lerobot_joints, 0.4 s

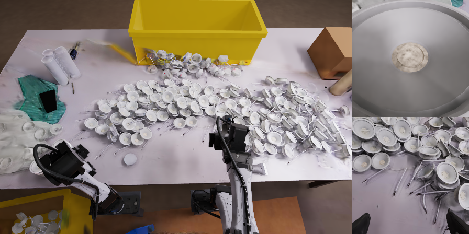R joints -10 47 41 -41 -6 -6, 255 -253 188, 70 -1 -71, -1 -100 0, 91. L joints 46 108 18 59 -4 -2, 247 504 15, 55 67 -51, 77 -64 -1, 91. Camera -98 -26 950, 51 -3 -86, -3 -100 1
{"right_j1.pos": -9.9, "right_j2.pos": 46.9, "right_j3.pos": 41.4, "right_j4.pos": -40.6, "right_j5.pos": -6.3, "right_j6.pos": -6.3, "right_grip.pos": 99, "left_j1.pos": 46.2, "left_j2.pos": 107.7, "left_j3.pos": 17.6, "left_j4.pos": 59.0, "left_j5.pos": -3.6, "left_j6.pos": -1.8, "left_grip.pos": 99}

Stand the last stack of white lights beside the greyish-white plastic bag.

{"right_j1.pos": -9.9, "right_j2.pos": 46.9, "right_j3.pos": 41.4, "right_j4.pos": -40.6, "right_j5.pos": -6.3, "right_j6.pos": -6.3, "right_grip.pos": 100, "left_j1.pos": 45.2, "left_j2.pos": 71.8, "left_j3.pos": 13.8, "left_j4.pos": 25.4, "left_j5.pos": -4.6, "left_j6.pos": -2.8, "left_grip.pos": 100}
